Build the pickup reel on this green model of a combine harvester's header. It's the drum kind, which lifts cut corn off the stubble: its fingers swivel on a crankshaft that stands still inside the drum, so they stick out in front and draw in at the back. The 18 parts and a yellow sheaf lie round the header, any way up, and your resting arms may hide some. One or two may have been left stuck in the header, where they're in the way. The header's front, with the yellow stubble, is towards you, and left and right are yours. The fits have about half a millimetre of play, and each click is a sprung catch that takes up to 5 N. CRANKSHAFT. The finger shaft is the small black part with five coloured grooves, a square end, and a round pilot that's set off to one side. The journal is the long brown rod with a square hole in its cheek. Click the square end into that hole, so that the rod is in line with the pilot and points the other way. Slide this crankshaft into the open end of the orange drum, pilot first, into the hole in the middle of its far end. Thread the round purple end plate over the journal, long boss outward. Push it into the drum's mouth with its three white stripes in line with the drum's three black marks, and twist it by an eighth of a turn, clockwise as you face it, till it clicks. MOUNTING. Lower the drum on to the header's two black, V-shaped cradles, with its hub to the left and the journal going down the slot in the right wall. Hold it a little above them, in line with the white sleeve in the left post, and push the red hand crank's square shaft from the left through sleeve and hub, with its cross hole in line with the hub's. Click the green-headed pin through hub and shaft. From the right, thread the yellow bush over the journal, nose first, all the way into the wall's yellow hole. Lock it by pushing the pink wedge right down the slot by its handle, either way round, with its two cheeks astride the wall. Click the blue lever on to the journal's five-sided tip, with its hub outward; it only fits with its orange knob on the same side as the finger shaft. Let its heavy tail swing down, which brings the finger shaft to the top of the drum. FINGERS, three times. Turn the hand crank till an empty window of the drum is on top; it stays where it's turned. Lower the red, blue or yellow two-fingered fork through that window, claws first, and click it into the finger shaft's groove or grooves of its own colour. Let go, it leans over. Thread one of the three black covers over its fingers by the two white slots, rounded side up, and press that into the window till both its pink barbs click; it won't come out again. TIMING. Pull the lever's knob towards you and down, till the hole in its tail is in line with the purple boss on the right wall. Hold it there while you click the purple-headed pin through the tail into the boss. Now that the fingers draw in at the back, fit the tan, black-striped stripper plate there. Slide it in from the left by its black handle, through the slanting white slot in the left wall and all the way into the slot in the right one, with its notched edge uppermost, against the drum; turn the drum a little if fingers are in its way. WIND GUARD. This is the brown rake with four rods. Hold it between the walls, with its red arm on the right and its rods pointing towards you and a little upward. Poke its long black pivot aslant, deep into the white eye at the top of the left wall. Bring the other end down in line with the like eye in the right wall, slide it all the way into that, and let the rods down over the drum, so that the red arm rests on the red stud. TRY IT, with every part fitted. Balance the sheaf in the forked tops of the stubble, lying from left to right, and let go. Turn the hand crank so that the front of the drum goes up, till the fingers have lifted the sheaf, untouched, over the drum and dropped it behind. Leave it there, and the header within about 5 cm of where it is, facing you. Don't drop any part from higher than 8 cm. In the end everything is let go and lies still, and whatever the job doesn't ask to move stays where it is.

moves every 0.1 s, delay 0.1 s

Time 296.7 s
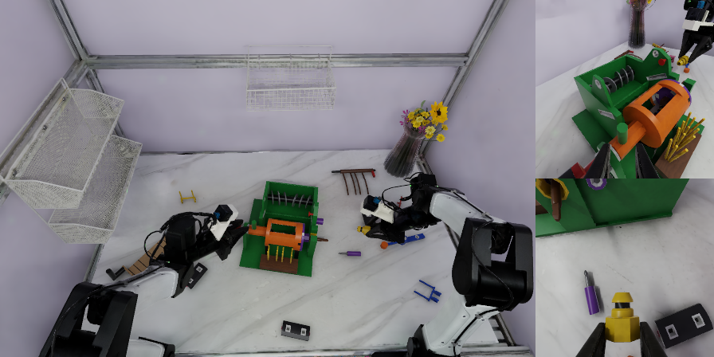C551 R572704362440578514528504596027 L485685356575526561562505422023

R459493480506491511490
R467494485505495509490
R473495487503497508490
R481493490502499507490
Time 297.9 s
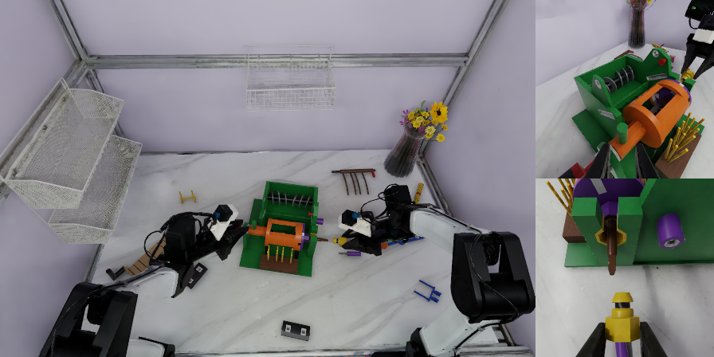C551 R553705355432572512517500599027 L485685356575526561562505422023

R489494491499499505490
R493494491499500505490
R495494491499500504490
R496495490499499504490
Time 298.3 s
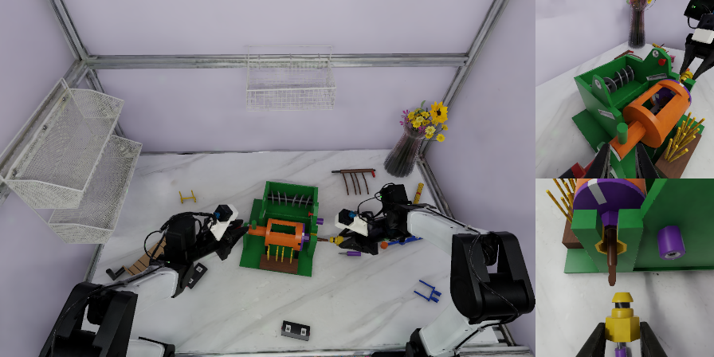C551 R552705355431572512517500599027 L485685356575526561562505422023

R496494489499499504490
R496495489499499504490
R496495491499499504490
R497496494499499503490
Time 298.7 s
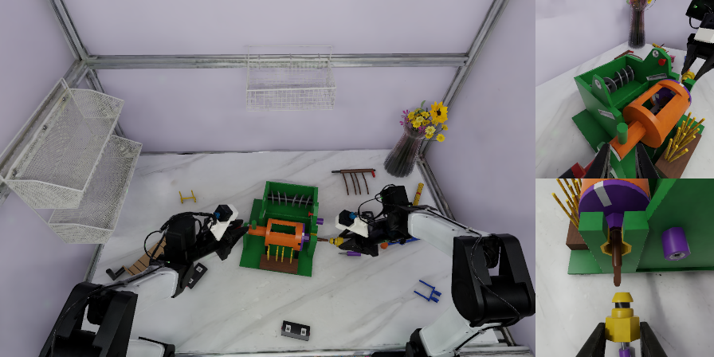C551 R551704354430570511516500599027 L485685356575527561562505422023

R498498497
R499499498
hold
hold
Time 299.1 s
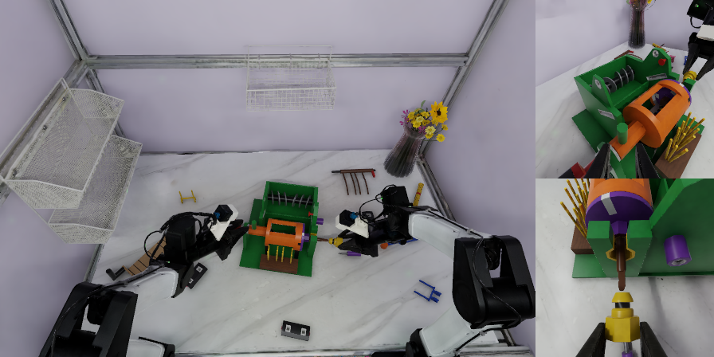C551 R551704353428569511516501599027 L485685356575527561562505422023

hold
R499501500
R496500501
R495500501500499500490
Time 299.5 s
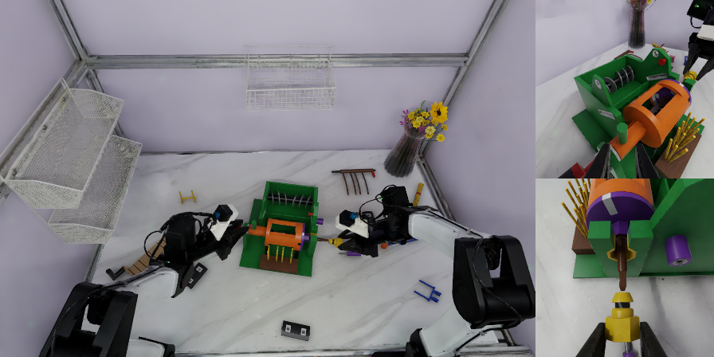C551 R550704353428569510516501599027 L485685356575527561562505422023

R495500502
R496500504
R496500505
R495500504
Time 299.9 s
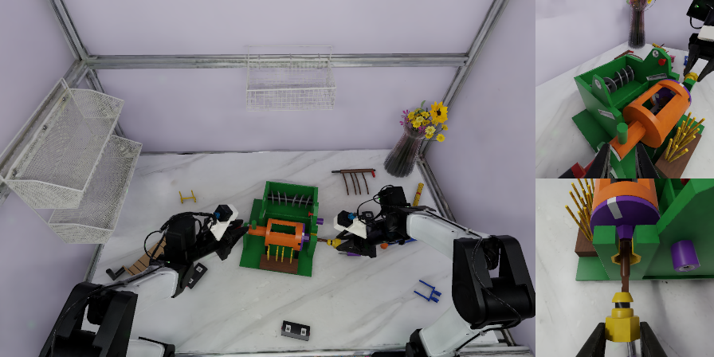C551 R549704352428569509515502599027 L485685356575527561562505422023

R493500503
R493501503
R493501504
R493501504
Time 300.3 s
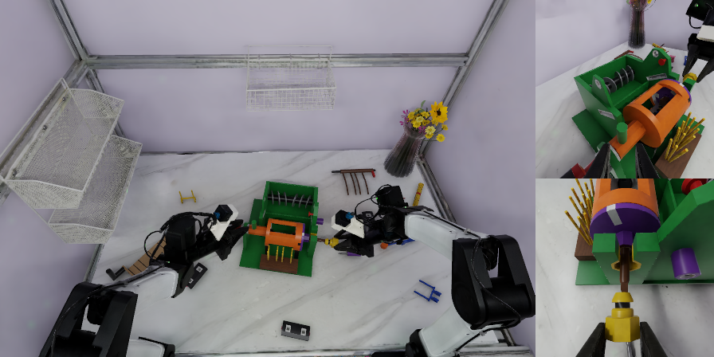C551 R547703353428568509515502599027 L485685356575527561562505422023

R493501504
R493498505502500498490
R493495506502500498490
R493494506502500497490
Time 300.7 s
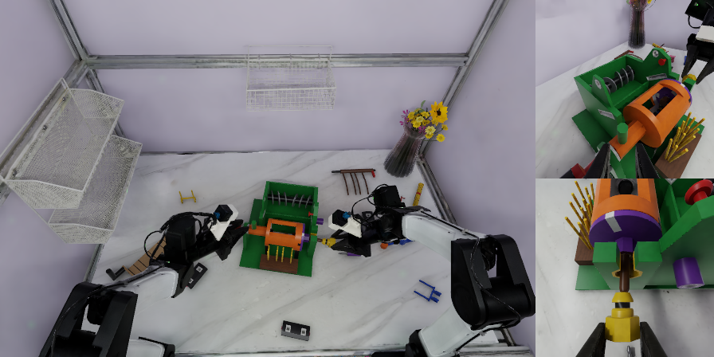C551 R545703353428569509515502599027 L485685356575527561562505422023

R493493506502500497490
R492491506502500498490
R492491506502500498490
R493494505
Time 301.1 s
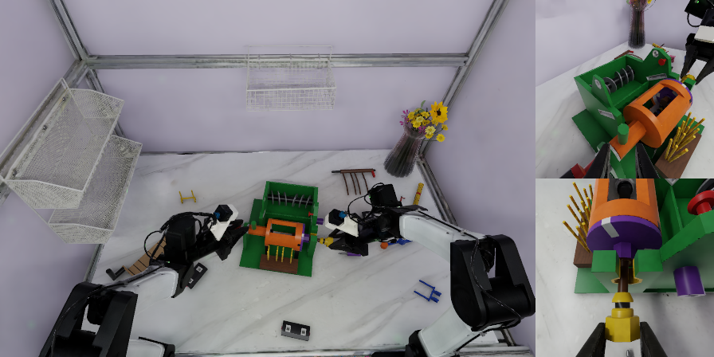C551 R544703353429570509515502599027 L485685356575527561562505422023

R492497505500500498490
R494498505
R494497505
R494497506501500500490
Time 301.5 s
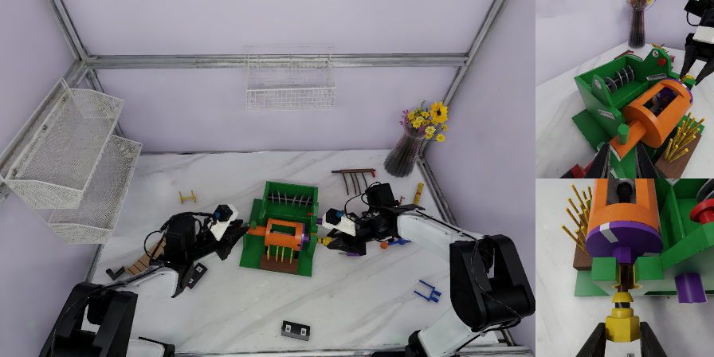C551 R542703353430571509515502599027 L485685356575527561562505422023

R495497506
R496497506
R496498505
R496498505
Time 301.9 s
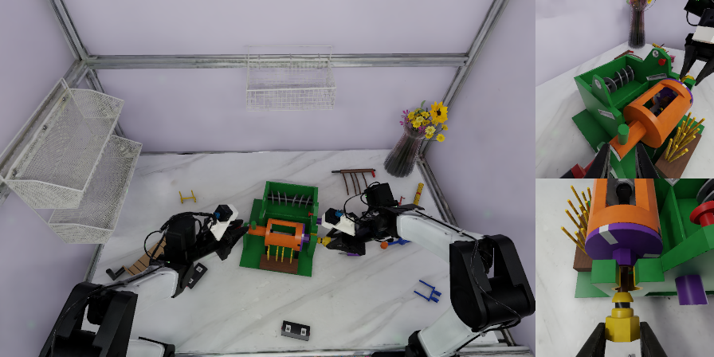C551 R542702353430571509516503599027 L485685356575527561562505422023

R496498505
R497498505
R498499504
R499500504
R500500504
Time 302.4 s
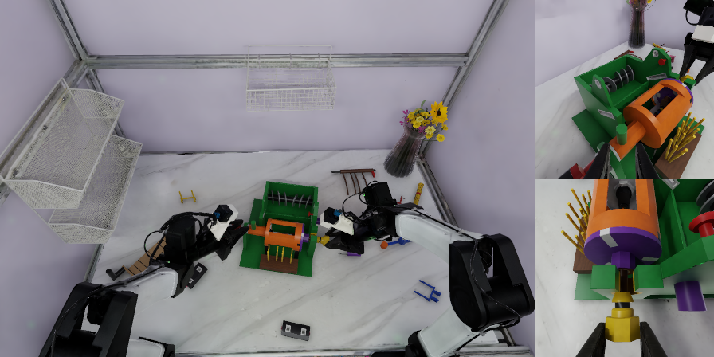C551 R541702354430571509515502599027 L485685356575527561562505422023

R500500503
R501499502
R501499502
R501499502
R501499502
R501499502
R501499502
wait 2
R501499503
R501499505
R498499503
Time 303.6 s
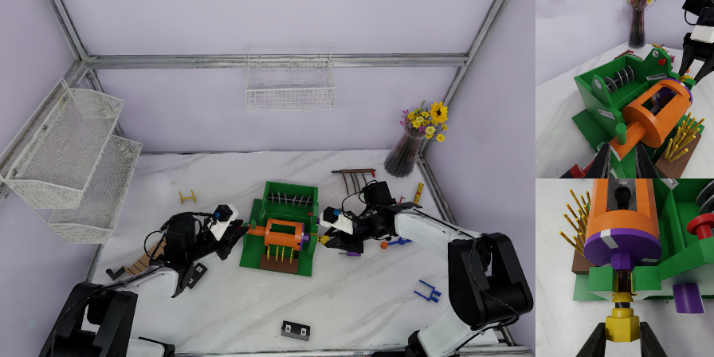C551 R541702355430571509515502599027 L485685356575527561562505422023

R495501499499499500490
R493500499
R492500500
R491500500
